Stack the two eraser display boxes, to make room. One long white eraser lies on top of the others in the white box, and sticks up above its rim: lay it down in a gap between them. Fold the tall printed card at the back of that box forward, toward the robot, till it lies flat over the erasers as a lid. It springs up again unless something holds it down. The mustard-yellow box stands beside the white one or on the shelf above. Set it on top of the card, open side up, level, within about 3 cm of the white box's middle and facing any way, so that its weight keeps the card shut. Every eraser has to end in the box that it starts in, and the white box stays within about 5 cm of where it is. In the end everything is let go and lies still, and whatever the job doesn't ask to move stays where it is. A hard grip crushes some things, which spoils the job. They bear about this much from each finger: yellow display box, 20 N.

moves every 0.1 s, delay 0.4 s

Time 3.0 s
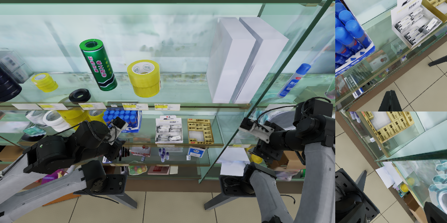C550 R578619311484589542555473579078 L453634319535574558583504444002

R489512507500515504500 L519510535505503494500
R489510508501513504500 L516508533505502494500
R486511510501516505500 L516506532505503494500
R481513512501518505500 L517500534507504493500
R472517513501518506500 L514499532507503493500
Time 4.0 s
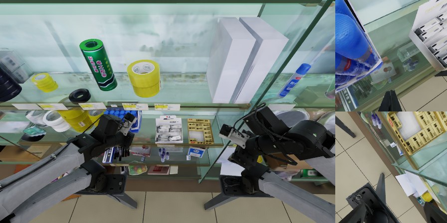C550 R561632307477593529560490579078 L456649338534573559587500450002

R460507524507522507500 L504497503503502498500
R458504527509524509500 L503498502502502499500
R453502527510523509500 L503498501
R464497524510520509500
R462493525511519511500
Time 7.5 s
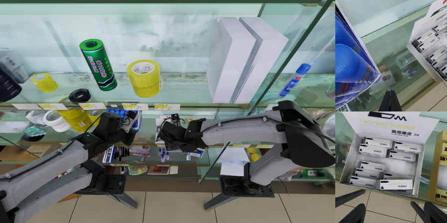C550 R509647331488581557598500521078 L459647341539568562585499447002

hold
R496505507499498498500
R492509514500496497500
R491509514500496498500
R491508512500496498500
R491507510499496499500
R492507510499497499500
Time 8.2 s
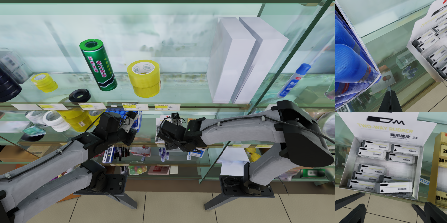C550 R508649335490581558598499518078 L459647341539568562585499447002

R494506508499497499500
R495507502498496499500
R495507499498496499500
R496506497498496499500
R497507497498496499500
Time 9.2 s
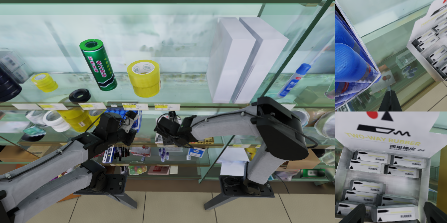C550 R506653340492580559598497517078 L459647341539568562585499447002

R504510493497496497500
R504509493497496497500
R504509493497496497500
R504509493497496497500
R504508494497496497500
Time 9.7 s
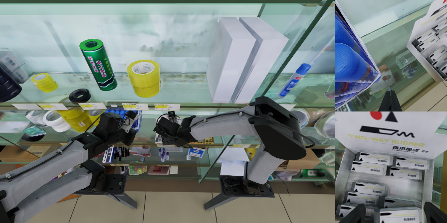C550 R505653341491580559598498517078 L459647341539568562585499447002

R502506495498497498500
R500503497
R500501498
hold
hold
hold
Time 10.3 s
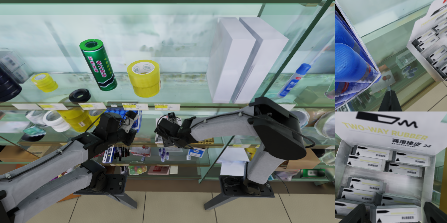C550 R507655339492582557598495521078 L459647341539568562585499447002

hold
R500500500500500500483
R500500500500500500483
R500499500500500500491
hold
R500496500
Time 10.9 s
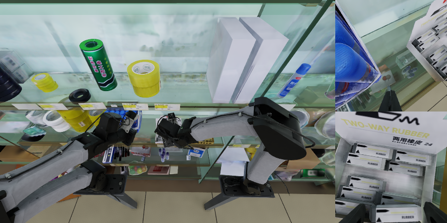C550 R507656339492582557598495521069 L459647341539568562585499447002

R500492500
R493487505500503500506
R486483509500506500500
R477484515500510501500
R476490517500513500500
R487496512500512499500
R494500510500512497500
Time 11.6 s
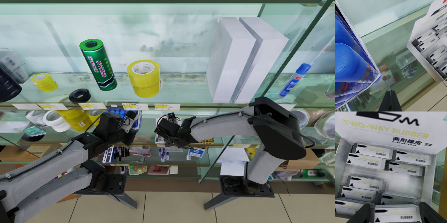C550 R505654340492582557598495521064 L459647341539568562585499447002

R497501510501511497500
R495500511502510498500
R498502508503508498500
R503502506503506498500
R504500505503505499500
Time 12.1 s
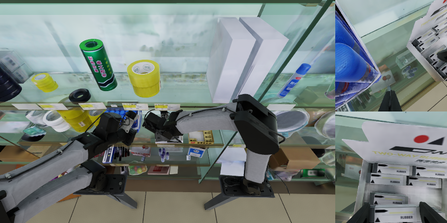C550 R495654345496583556599497510064 L459647341539568562585499447002

R503500506503505499500
R503503505503504499500
R504503505503504499500
R503504505503504499500
R503505505503504499500
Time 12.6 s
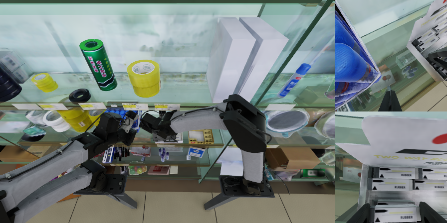C550 R494656345499583555600497507064 L459647341539568562585499447002

R503505504503504499500
R504503504503504499500
R504501504503504499500
R504500505503503499500
R504500504503503499500
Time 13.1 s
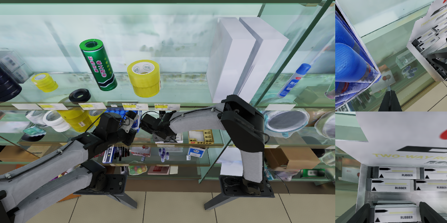C550 R494658346499583555600496507064 L459647341539568562585499447002

R503500504503503499500
R503501502502502500500
R502501502
hold
hold
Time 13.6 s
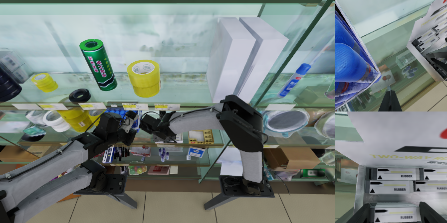C550 R495658346501582557600496505064 L459647341539568562585499447002

hold
R500500499499500500514
R500500499499500500508
hold
hold
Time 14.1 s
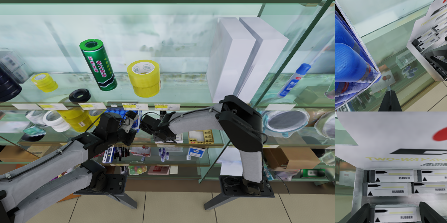C550 R495658347501582558600496504064 L459647341539568562585499447002

hold
hold
hold
R500493498
R501486498
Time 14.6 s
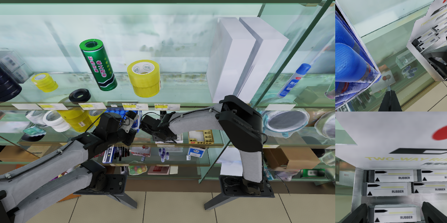C550 R495658347501582558600496504073 L459647341539568562585499447002

R502477499501500500500 L506499501504502498500
R503468500503501501500 L513497502508504496500
R515463501505502503473 L524494506513505493500
R528458503508503504473 L535487510517507490500
R526464503508503504487 L528482513515504490500
R531473506509504503473 L527479518514502489500
R536482510509504502474 L529476520514501488500
R539485510509504502487 L531476517513502488500
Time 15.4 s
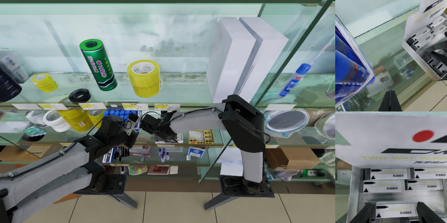C550 R499654345502581558600495503047 L464649340545564562581501441002

R536483514510504504500 L530474519513501487500
R533482516511502506500 L528473521512499487500
R528484515511501505500 L525471521512499487500
R523486515509500504500 L525470525511498488500
R516488515509499504500 L526467531510497489500
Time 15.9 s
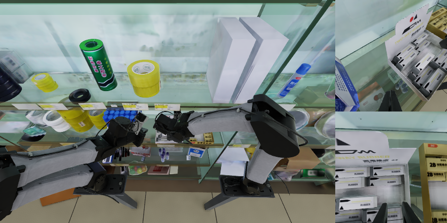C550 R515651345506578562600494497021 L474648344552556565577501436002

R511494513507499503500 L525468537508496491500
R507498511506498503500 L521469538507495492500
R500496510506498503500 L514474530506495493500
R497493509506498503500 L511480526505496494500
R495490508505498503500 L509483524504496495500
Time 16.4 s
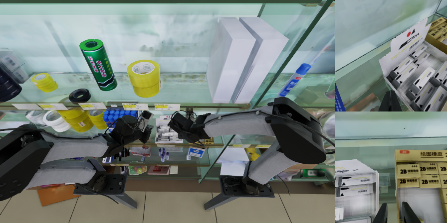C550 R527653348507575566600496494021 L482646352555550568578500437002

R496489507505498502500 L509483524504496495500
R498490506504499502500 L509482521504497495500
R499490506504499501500 L508483519504497495500
R499491505504499501500 L508484519504497495500
R499491505503499501500 L508485519504497495500
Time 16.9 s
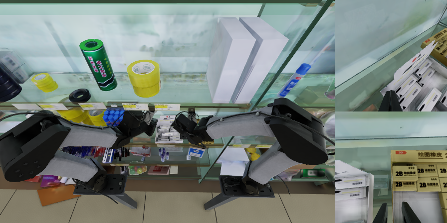C550 R527654349506574567600498494021 L485645358554549569579500438002

R500492504503500501500 L508484519504497495500
R500493503 L508483518504497495500
R500496502 L506483516504497495500
L505484513504497495500
L503486511504497495500
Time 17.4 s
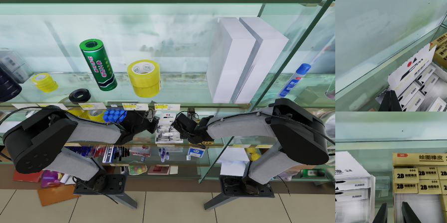C550 R527652350504572569600498495021 L487645361553550569579500439002

L503487511504497495500
L503487511504497495500
L503487511504497496500
L502487510503498496500
L502488508503498497500
L501493504
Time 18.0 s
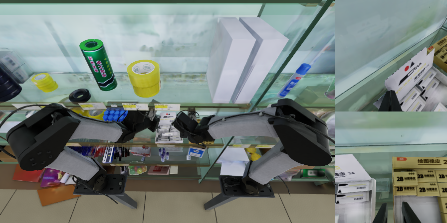C550 R527652350504572570600499495021 L488644362553549569579500439002

hold
hold
hold
L501501499500501500505
hold
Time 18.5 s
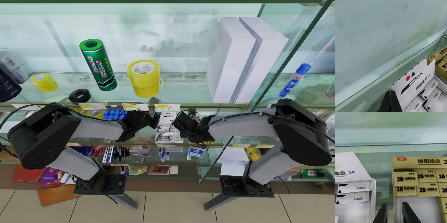C550 R527652350504572570600499495021 L488640365553544572581499441002

hold
L501501499
L500502499
L500502499
hold
R497506502501500502500 L497497499501499499500
R495511504501499503500 L494493500503498498500
R495512504501499503500 L494493500503498498500
R498518502 L492495498503498498500
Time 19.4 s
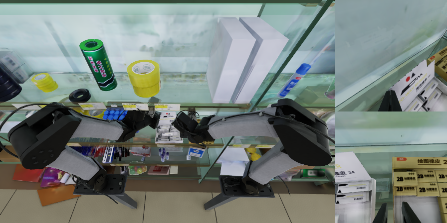C550 R527652350504572570600499495021 L489640365553544572581499441002

R499521500 L489497497502497498500
R501523498498498498500 L487499496502497499500
R501520497497498497500 L488498496501497499500
R501519497497498497500 L490497497501497499500
R502519497497499496500 L492497498
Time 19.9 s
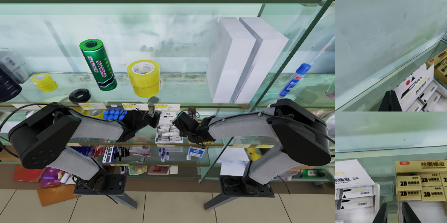C550 R526653352502569572600504494021 L488639365554541573581499441002

R504521496496499496500 L492498498
R505522495496499496500 L492498498
R504519496496499496500 L492498497
R503516496497498497500 L493498498
R502514496497498497500 L496500499
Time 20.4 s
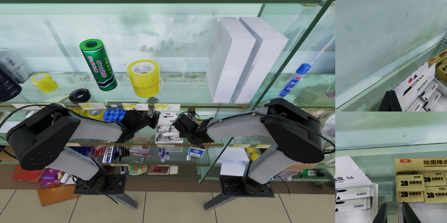C550 R526656352503570571600503494021 L488639365553541574581499442002

R502513496497498497500 L498502500
R502513496497498497500 L499502499
R502513496497498497500 L500502499
R502512496497499498500
R501508497
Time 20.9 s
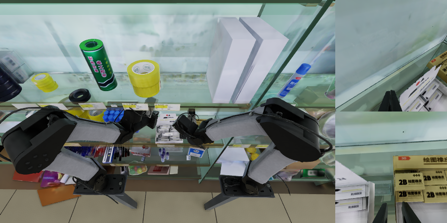C550 R527657352503570571600502494021 L486638365552540576583499444002

R499504498
R499502499
hold
hold
hold
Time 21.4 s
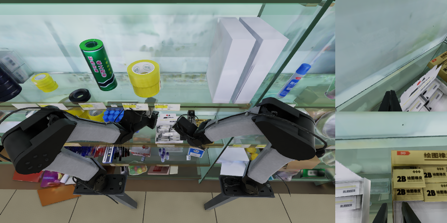C550 R527660351504572570600499495021 L486638365552540576583499444002

hold
hold
R500500500500500499485 L502502504
R500499500500500499485 L504503509
R500499500500500500494 L508507510498501502500
L512510510497502502500
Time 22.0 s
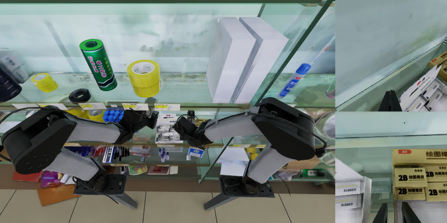C550 R527660351504572569600500495016 L486638365552540576583499444002

R500496500 L513507504498503502500
R500494500 L512509496497505503500
R500490500 L510510488497507503500
R500485499 L509512481496509504500
R499479498500499500500 L509514475495511505500
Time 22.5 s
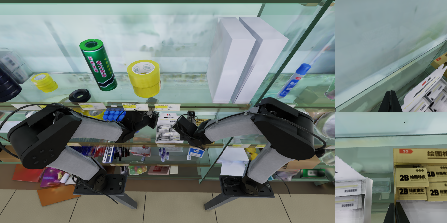C550 R527660351504572569600500495003 L486641367550542576583499445002

R498473497 L509516470494513506500
R496468497502498501500 L508520468493515508500
R493464497503497502500 L508523467491516509500
R492462498504497503500 L508526466490517510500
R490462497504496502500 L507528466489517511500
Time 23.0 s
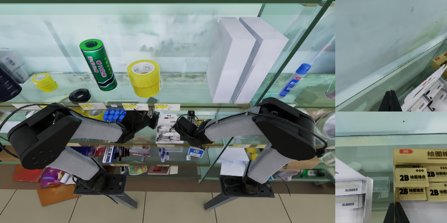C550 R529659350505574567600497496003 L487640364552542574582500442002

R490467498504496502500 L506529468489517510500
R492471499504497502500 L505525472491515509500
R493475500504498502500 L505519476493513507500
R493476502504498502500 L504516480494511506500
R492476503505498502500 L504515482494510505500
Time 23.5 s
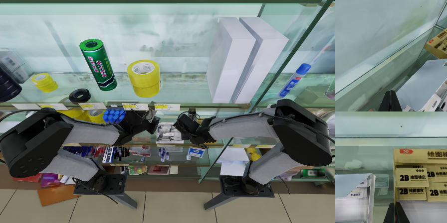C550 R528653348503574567600498498003 L488645357557551564575500434002

R491476504505498503500 L505514483495509505500
R491476504505498503500 L504513484495509504500
R491476504505498503500 L504514484495508504500
R492479504505499503500 L504514485496508504500
R497488503504500501500 L504514486496507504500
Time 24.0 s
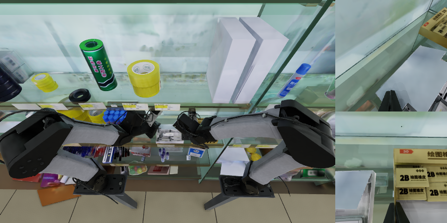C550 R529653347504575566600496499003 L488649353558557558570500429002

R501496501 L504513486496507504500
R504500501 L504513487496507504500
R503499502 L503512488496506504500
R502500502 L503512488496506504500
L503512488496506504500
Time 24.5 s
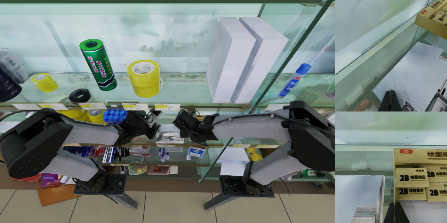C550 R526647348499573569600500501003 L488650352559558556569500428002

L503512489496506503500
L503510490497505503500
L502508493497504502500
L501506495498503502500
L500504498
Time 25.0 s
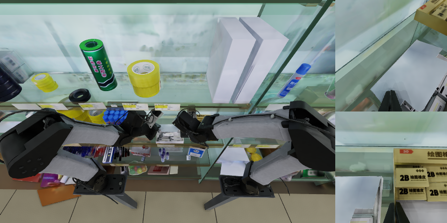C550 R526647348501572570600499500003 L488651351559560554568500426002

L500502500
hold
hold
hold
hold
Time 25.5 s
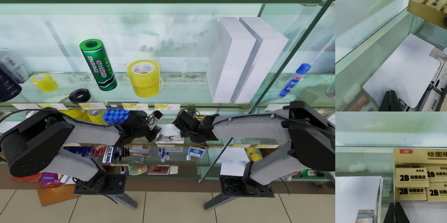C550 R526647348501572570600499500003 L489653349560562550564499424002

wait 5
R491500499500501503500
R482500498500502506500
R472500496500502507500 L500499501
R465499496500502507500
R461498496500502505500 L497500500
R460499497500503503500 L494501498499500500500
R460501496 L481503491497500502500
R463502495 L470505483496500503500
